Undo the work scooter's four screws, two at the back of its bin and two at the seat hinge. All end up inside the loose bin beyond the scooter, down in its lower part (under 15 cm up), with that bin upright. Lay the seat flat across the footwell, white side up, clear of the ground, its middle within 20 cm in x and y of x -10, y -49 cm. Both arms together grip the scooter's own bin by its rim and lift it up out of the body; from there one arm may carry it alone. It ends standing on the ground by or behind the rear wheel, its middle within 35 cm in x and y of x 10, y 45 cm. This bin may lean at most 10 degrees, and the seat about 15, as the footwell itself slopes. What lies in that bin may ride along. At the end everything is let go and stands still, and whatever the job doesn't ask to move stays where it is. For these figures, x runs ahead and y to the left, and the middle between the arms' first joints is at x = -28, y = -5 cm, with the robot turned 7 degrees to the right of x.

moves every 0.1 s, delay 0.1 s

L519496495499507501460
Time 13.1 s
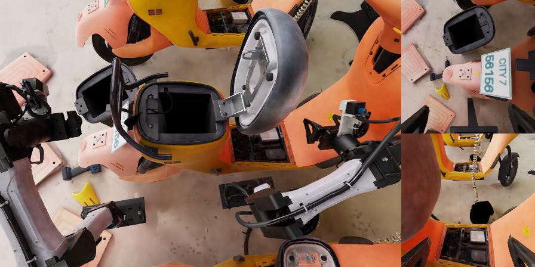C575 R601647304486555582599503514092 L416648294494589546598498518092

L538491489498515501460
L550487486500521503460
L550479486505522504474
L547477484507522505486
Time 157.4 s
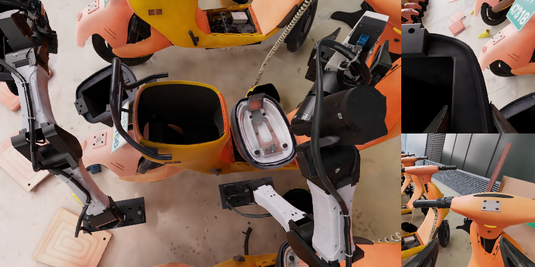C575 R578576318554488583578471445072 L374668380467553578592539512046

L470539491495489496490
L467543490496488494490
L473536491496490496490
L472540489496490495490
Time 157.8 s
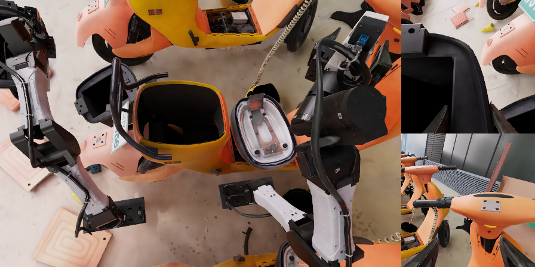C575 R578576318554488583578471445072 L369675379465556575592534518046

L473541489496490494490
L471545489496490493490
L478537489496492494490
L477539488496491494490
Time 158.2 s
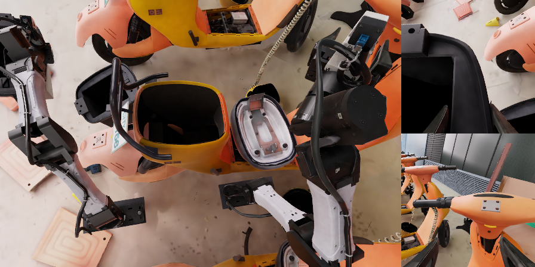C575 R578576318554488583578471445072 L361685378463559572593529524046

L476539488497491493490
L474543489498491492490
L480537489497493494490
L480540488497492493490
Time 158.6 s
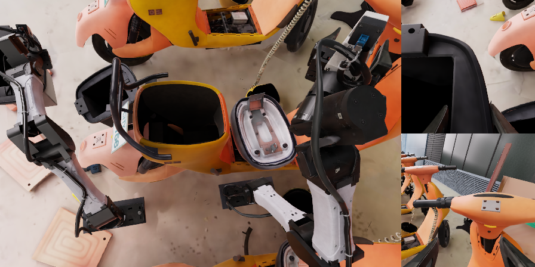C575 R578576318554488583578471445072 L355694376462562569593523530046

L479539488498492493490
L478542488499492492490
L483536488498493493490
L483540486497493493490
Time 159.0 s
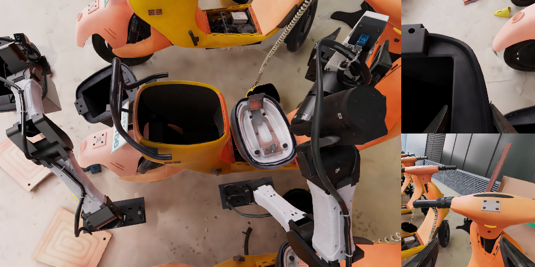C575 R578576318554488583578471445072 L349706373462564567592517536046

L482541487498492493490
L480545487498492493490
L486537488498493494490
L485539487498493493490
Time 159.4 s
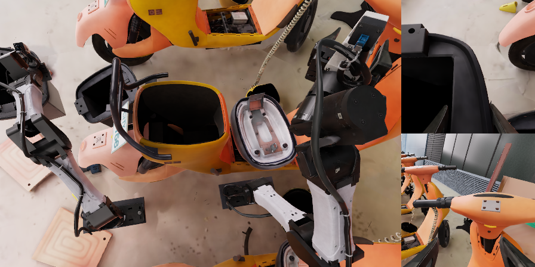C575 R578576318554488583578471445072 L344715371462567564591513540046

L484537488499493494490
L481540489500493494490
L486531490499494495490
L486533489499493496490
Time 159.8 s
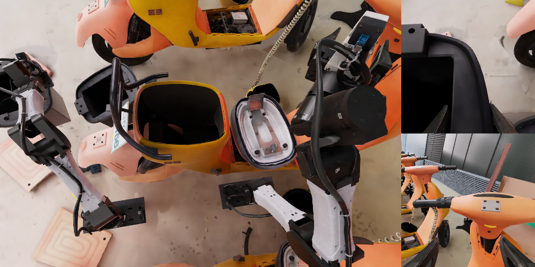C575 R578576318554488583578471445072 L340729368463570562589508544046

L485531491500493497490
L483534491501493497490
L486526491500494497490
L490528492499495497490
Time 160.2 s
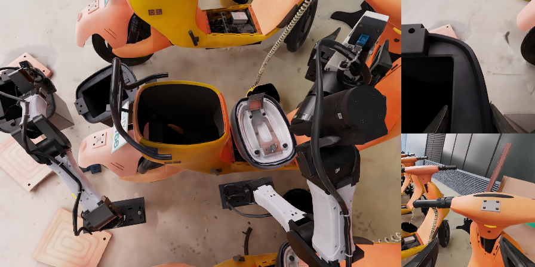C575 R578576318554488583578471445072 L338737366463570561588506547046

L492526495500495499490
L494524499501496500490
L494524499500497500490
L495517497499497499490
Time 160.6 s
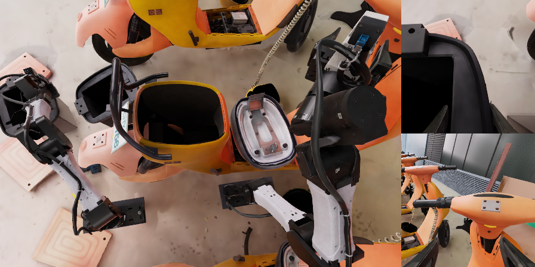C575 R578576318554488583578471445072 L337748365463571560588505548046

L495516497499497499490
L495513498500497500490
L495514498500497500490
L497514497499497499490
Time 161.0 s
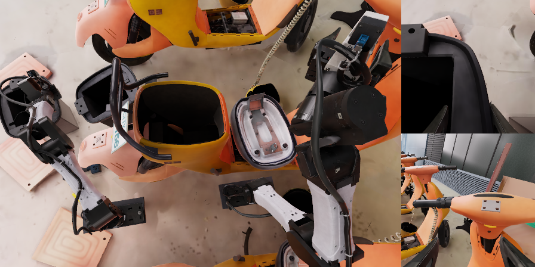C575 R578576318554488583578471445072 L336750365462570561588506548046

L497517495498497498490
L498520494498497498490
L499522494498497498490
L499526493498497498490
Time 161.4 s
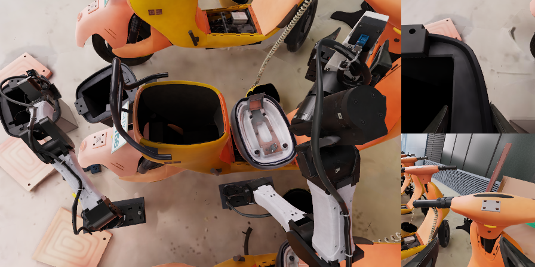C575 R578576318554488583578471445072 L336750366462569561587506548046

L500529492497497498490
L501529491497497497490
L502529490496497497490
L502529489496497496490
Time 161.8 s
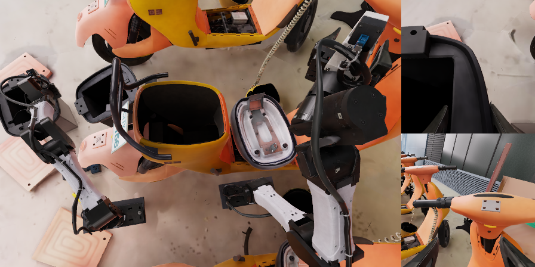C575 R578576318554488583578471445072 L335750367461567563587506548046

L502529489496497496490
L502529489495497496490
L503529489495497496490
L503529488495497496490
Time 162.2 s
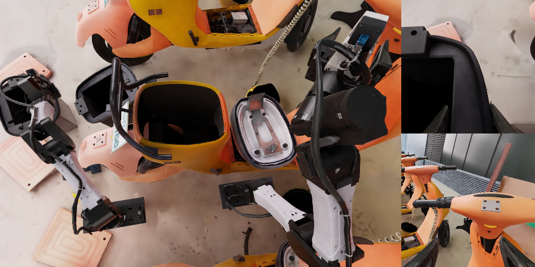C575 R578576318554488583578471445072 L335750368461567563587506548046

L503529488495497496490
L503529487495497496490
L503529487495497496490
L503529487495497496490
L504529488495497496490
L504529488495497496490
L503528488495497496490
L503528488495497496490
L503528488495497496490
L503528488495497496490
L503528488495497496490
L504528488495497496490
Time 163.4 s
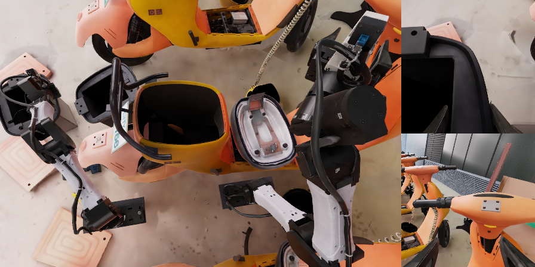C575 R578576318554488583578471445072 L334750368460567563587506548046

L504527488495497496490
L504527487495497496490
L504527487495497496535
L504527487495498496535
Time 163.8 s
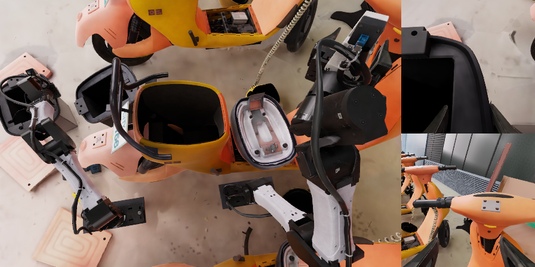C575 R578576318554488583578471445072 L334750368460567563587506549049

L505527488495498496527
L508527490497499494500
L509525491497499493500
L510526490497499492500
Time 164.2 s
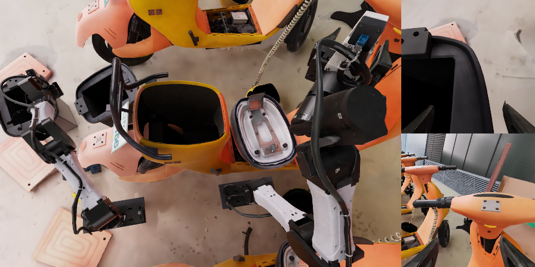C575 R578576318554488583578471445072 L333751367457566561586510550079

L511526490497499492500
L511515490497499492500
L512505490497500492500
L512493490497500492500
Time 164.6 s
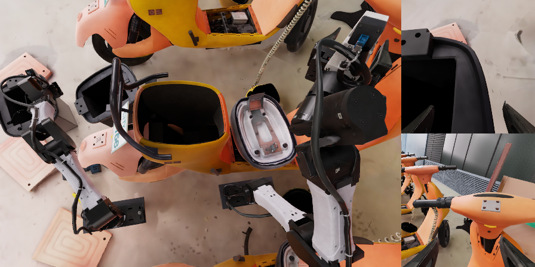C575 R578576318554488583578471445072 L332751367456566561586510550079

L512482490497500492500
L511464491499500493500
L511454492501499494500
L516454486501499494500
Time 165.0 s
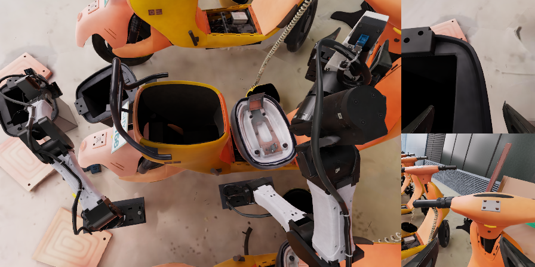C575 R578576318554488583578471445072 L334743365457568559586510550079

L520459480500500493500
L526465472499500493500
L529467468500500493500
L532467465500500493500
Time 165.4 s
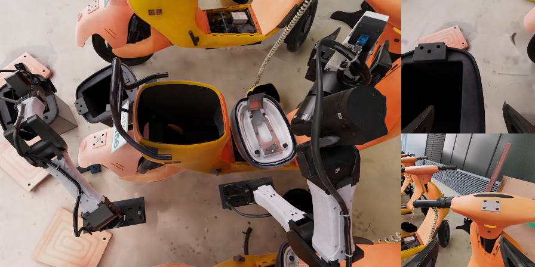C575 R578576318554488583578471445072 L338729359457568559586510550079

L533467464500500493500
L533467463500500493500
L534469462500500494500
L527482472500500494500
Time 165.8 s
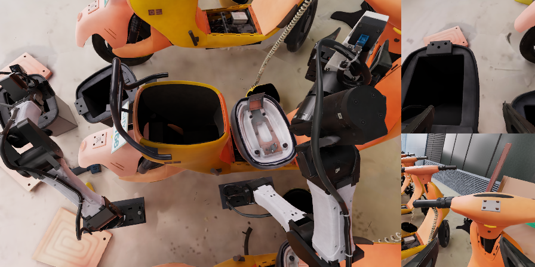C575 R578576318554488583578471445072 L344717351457568559586510550079

L519495482500500493500
L515508488499500492500
L515514488498500492500
L515514488498500492500
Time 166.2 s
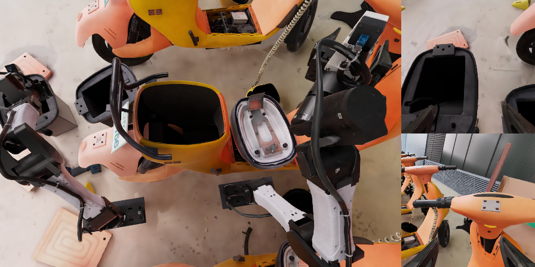C575 R578576318554488583578471445072 L346711348456567560586511550079

L515513488498500492500
L514513488498500492500
L514512489498500492500
L514512489498500492500
L514512489499500492500
L514512489499500492500
L514512489498500492500
L514512489499500492500
L514512489499500492500
L514512489498500492500
L514512489498500492500
L514511489499500492500
L514512489499500492500
L514512489498500492500
L514512489498500492500
L514512489499500492500
L514511489499500492500
L514512489498500492500
L514512489498500492500
L514511489499500492500
L514511489499500492500
L514511489499500492500
L514512489499500492500
L514512489499500492500
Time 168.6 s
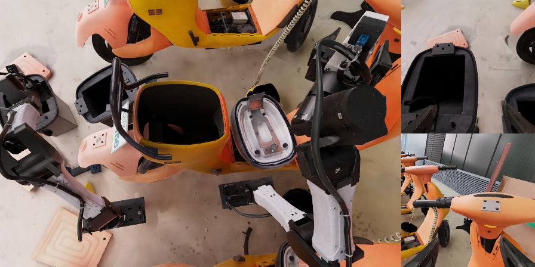C575 R578576318554488583578471445072 L347712348457567560586511550079

L511508491499499493500
L510505493500499494500
L510505493500499494500
L510505493500499494500
L510505493500499494500
L510505493500499494500
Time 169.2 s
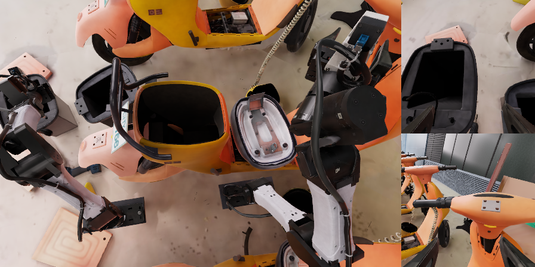C575 R578576318554488583578471445072 L348714346457569559586510550079

done
